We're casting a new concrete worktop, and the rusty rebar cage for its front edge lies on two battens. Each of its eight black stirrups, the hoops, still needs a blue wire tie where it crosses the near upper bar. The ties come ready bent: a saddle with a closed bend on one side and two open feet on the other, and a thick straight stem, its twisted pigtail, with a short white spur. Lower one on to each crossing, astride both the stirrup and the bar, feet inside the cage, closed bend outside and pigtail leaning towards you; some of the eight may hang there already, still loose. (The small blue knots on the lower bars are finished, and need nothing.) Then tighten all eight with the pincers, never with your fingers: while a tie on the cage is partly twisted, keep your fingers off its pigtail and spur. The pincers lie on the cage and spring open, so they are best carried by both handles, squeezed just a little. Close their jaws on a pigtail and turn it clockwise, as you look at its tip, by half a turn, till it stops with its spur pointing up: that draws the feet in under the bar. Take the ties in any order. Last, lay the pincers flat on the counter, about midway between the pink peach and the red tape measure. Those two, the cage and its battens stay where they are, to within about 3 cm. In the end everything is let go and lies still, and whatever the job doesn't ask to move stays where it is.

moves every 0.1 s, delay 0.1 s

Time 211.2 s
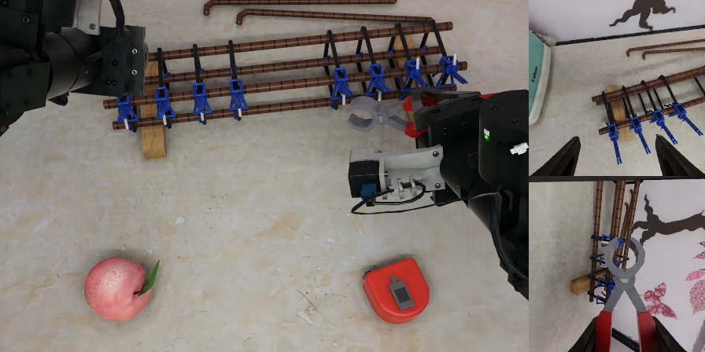C563 R543635341483548586477413544048 L457629357510572569599501485074

R527501507499530485500
R528505505498531486500
R527505504498530486500
R523502503499524489500
R518501504500516493500
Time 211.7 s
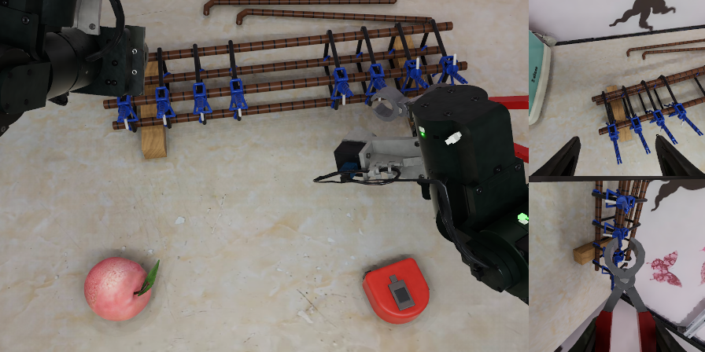C563 R549636342516549586477418552048 L457629357510572569599501485074

R513501506500510496500
R507503508500507497500
R505504510499505498500
R504503511500504499500
R504499510501504499500
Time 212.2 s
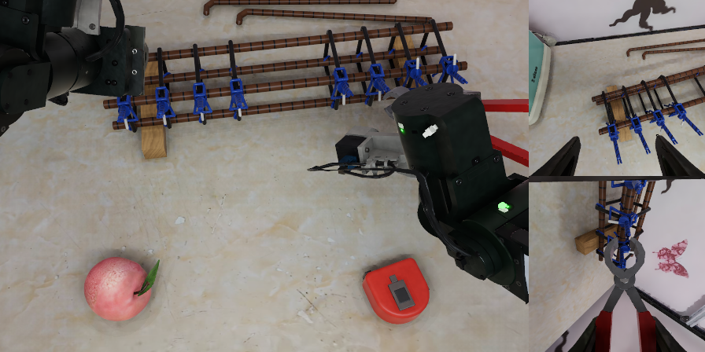C563 R551638343523550584477419554048 L457629357510572569599501485074

R503497508502503500500
R503496508502503500500
R504495507502504500500
R504496507501503499500
R504497506501504499500
